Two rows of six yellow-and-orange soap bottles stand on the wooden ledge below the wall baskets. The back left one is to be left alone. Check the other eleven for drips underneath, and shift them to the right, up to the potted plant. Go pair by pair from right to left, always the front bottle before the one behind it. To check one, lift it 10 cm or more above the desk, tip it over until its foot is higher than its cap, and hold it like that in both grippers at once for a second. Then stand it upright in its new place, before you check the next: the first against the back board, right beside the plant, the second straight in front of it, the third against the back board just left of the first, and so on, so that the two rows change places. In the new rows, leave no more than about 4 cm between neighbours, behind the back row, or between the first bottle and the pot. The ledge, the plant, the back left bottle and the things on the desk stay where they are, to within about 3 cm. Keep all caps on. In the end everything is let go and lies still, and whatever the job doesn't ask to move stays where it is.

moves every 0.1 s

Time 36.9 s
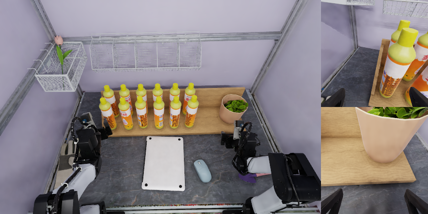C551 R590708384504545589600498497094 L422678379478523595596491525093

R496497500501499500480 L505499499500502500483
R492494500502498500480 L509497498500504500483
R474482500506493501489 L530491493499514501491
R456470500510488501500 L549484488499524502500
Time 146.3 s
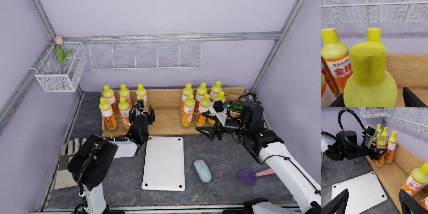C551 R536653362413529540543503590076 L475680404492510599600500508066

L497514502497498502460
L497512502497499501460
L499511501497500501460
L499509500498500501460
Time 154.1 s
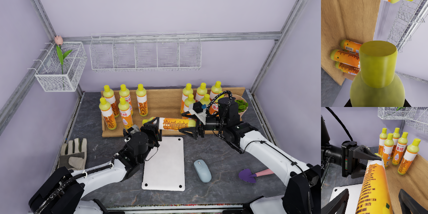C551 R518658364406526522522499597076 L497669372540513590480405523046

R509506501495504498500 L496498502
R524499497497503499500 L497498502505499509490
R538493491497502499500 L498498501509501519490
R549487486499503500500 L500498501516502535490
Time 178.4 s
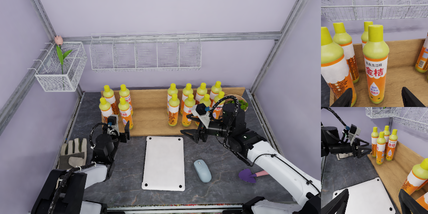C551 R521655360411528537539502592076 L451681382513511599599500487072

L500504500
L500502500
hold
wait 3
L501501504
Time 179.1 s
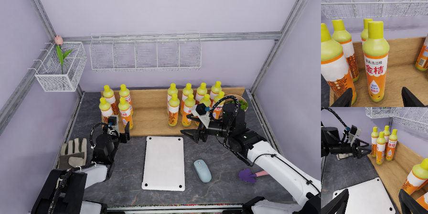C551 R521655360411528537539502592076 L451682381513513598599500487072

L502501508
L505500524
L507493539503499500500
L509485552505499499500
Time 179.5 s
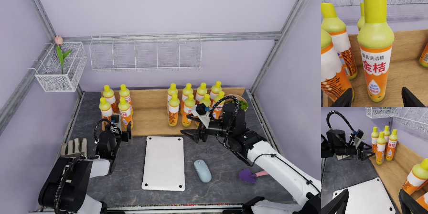C551 R521655360411528537539502592076 L452688388512519597599500487072

L508481555507499499500
L505481541507499499500
L504484527506499499500
L502485513505499499500
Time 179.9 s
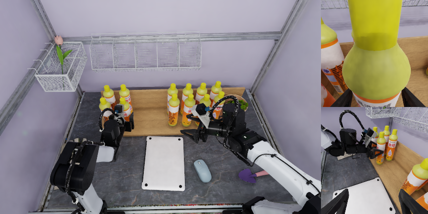C551 R521655360411528537539502592076 L454687400512517598599500488072

L502485509505499499500
L501486507505499499500
L501487507504499500500
L501486507504499500460
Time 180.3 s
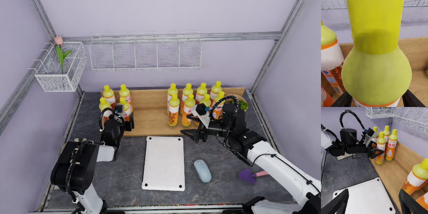C551 R521655360411528537539502592076 L454686400512517598599500488063

L501486507505499499460
L501489505504499499460
L501489504504500499460
L501489503504500500460
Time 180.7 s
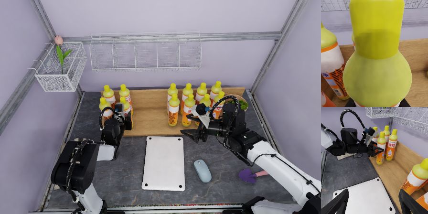C551 R521655360411528537539502592076 L454686401512516598599500488045

L501490503503500500460
L501490502503500500490
L501490502503500499490
L501488501504500499490
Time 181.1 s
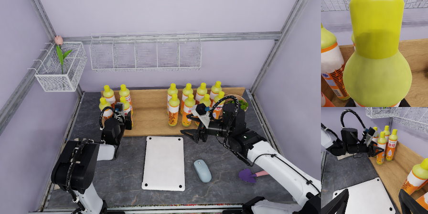C551 R521655360411528537539502592076 L454686401512516598599500488045

L501485501504500499490
L501470501506500499490
L501455501507500499490
L501447500507500499490
L500439498509500499490
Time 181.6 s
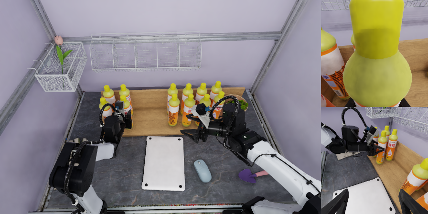C551 R521655360411528537539502592076 L454684402511520597599501488045

L499444486510500497490
L499454475510500495490
L508466454506502482490
L518476437501504469490
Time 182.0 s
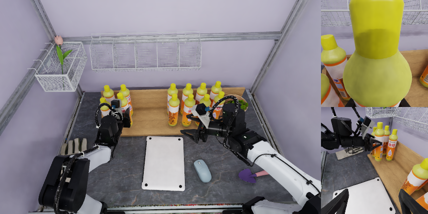C551 R521655360411529537539502592076 L454674394512515598599494489045

L538482431495508453490
L553480433491510441490
L559480451486509434490
L556485466481507431490
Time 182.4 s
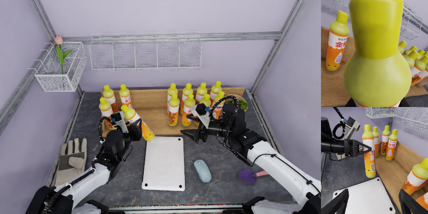C551 R521655360411529537539502592076 L474671375533515593581445481045

L536490484477501430490
L519491495474495429490
L505486501475491429490
L499481504476489428490
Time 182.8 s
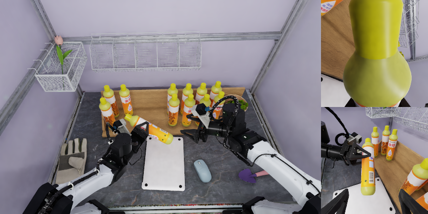C551 R521655360411529537539502592076 L481675371539521590535406506045

L498475504482489437490
L499474503486491445490
L499474503493494461490
L500474503498496473490
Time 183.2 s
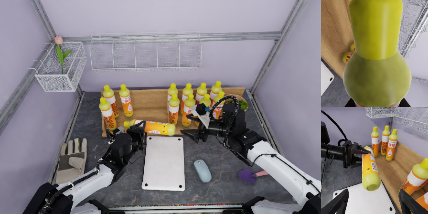C551 R521655360411529537539502592076 L481675371539521590491404526045

L500474503503498483490
L500474503505498488490
L500474503506499491490
L500474503506499492490
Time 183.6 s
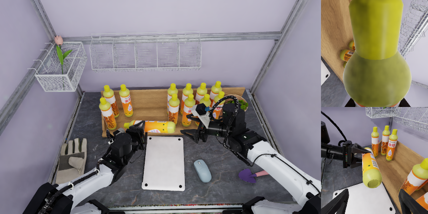C551 R521655360411529537539502592076 L481674371538520590483406528045

L500475502507500493490
L500477502507500495490
L500482500506500496490
L500486499504500498490
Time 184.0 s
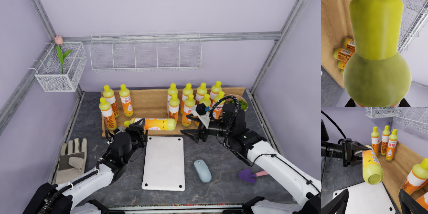C551 R521655360411529537539502592076 L481670372539515591479405525045

L500490499503500498490
L500494500
hold
L500502500
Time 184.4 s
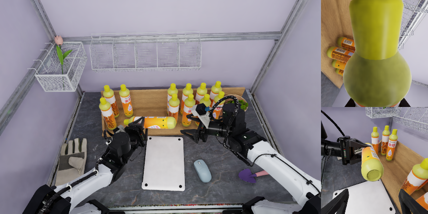C551 R521655360411529537539502592076 L481668372539512591478405522045

L500503500
L500503500
R497500502 L500503500
R493500504500499500500 L500503500
R477504510500495500500 L500503500
R461506513501491500500 L500503500
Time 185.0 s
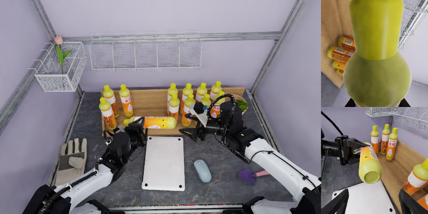C551 R518657363411530535537503593076 L481668372539512591477405522045

R448509513502488501500 L500503500
R445509512503487502500 L500503500
R458502508504490503500 L500503500
R470495504505492503500 L500503500
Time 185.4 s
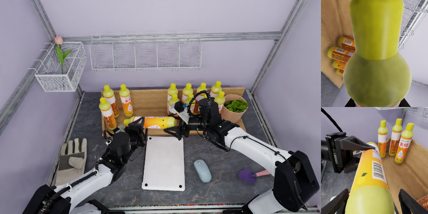C551 R503664367409533524528506596076 L481668372539512591477405522045

R484490500505495504460 L500503500
R491488498505496504460 L500503500
R494491497504497503476 L500503500
R496493500505498503490 L500503500
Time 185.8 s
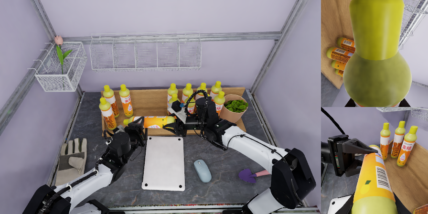C551 R500663367408532522525505597042 L481667372538512592477405522045

R496492500505498503492 L500503500
R496492500504498503492 L500503500
R496493500504498502492 L501503499
R496493500504498502490 L501503499
R497493500504499502490 L501503499
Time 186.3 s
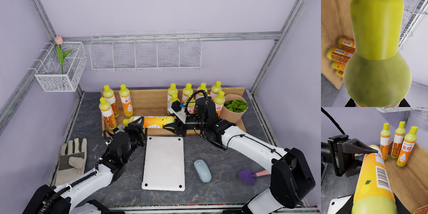C551 R500663367408531522525505597042 L481667372538512592477405521045

R497493500504499502490 L500503500
R498493500504499502490 L501503499
R498493499503499502490 L501503499
R498494499503499501490 L501504499
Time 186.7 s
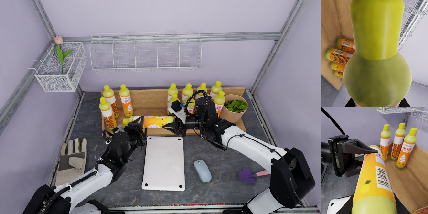C551 R500662367407531522524504597041 L480667373537511592477405521045

R499494499 L501505499
R499495499 L501505499
R499495499 L502505499
R499495499 L502505499
R499495499 L502505499
R499495499 L502505499
R499495499 L502505499
R499496499 L502505499
R499496499 L501505499
R499496499 L501505499
R499496500502499501536 L501504499
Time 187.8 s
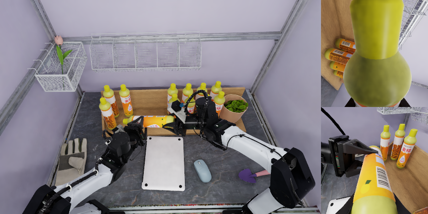C551 R499661367407529522524502597047 L480667372538511592476405521045

R499496500501499501536 L501504499
R501500499498500500523 L501503499
R507515501491503497500 L498493502503498500490
R509523501488504495500 L496486503506497498490
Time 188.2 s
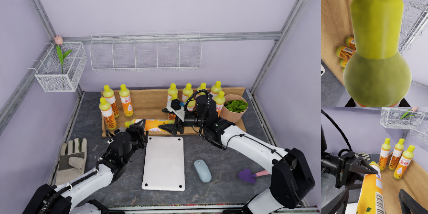C551 R497655367405522521520493598076 L482672371540518590480406528045

R509524500488504495500 L495485503506497498490
R510523498488503495500 L496485503506497499490
R511520498490503495500 L496487503506498499490
R526508496493503496500 L496488502509499508490
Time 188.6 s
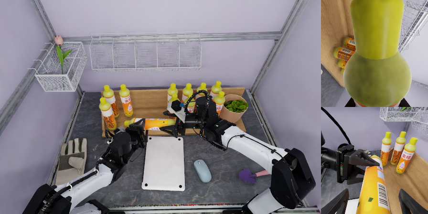C551 R499659366406526521522499598076 L482670372540515590480405525045

R540497492496502498500 L497491501512501518490
R552492487497503498500 L495495501517503535490
R554491482497503498500 L494498500521504548490
R539500481497504498500 L494500503524505558490
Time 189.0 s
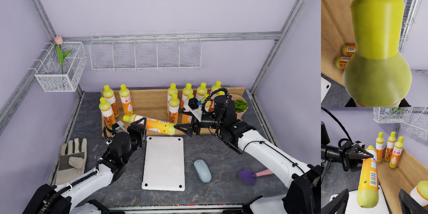C551 R515652365407525528529498596076 L482669372539513591512401509045

R525509482495506498500 L493501506525506563490
R513517487494507497500 L498504522526506566490
R509517493494509497500 L503508538526506567490
R505514498495509497500 L512510553526507568490
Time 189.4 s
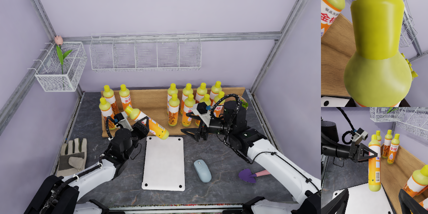C551 R521653360410526534535499594076 L481673379535517592568427487045

R503512499496507498500 L517506559527509568490
R501510500496505498500 L520500561527510561490
R500509501496503499500 L522496562527510555490
R499507501497502499500 L523496562521508539490
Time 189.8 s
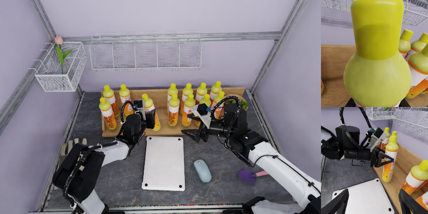C551 R521654360411527537539500592076 L487678399533518593593481470045

R499507500 L523500561514506526490
R499507500 L523502559508504514490
R499507500 L522503556505503508490
R499505500 L516509543502502505490
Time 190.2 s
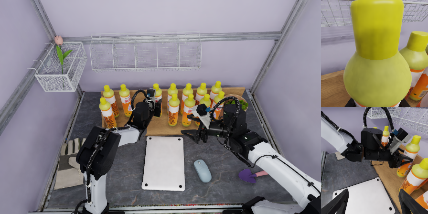C551 R521655360412528538539501592076 L495678418534513593594498466045

R500503501 L510515530500502503490
R500502501 L503521515497502503490
L500522507497501503490
L499514504
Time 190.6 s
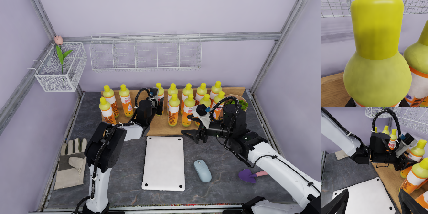C551 R521655360412528538540501592076 L496684423534515593594500466045

L499506503
L499502503
L499501503
L499501503
L499501503
L499501503
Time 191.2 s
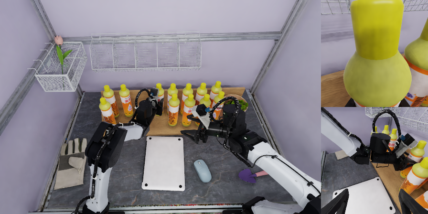C551 R521656360412529537540502592076 L496685423534515593594500465045

L499501502
hold
hold
L502498500
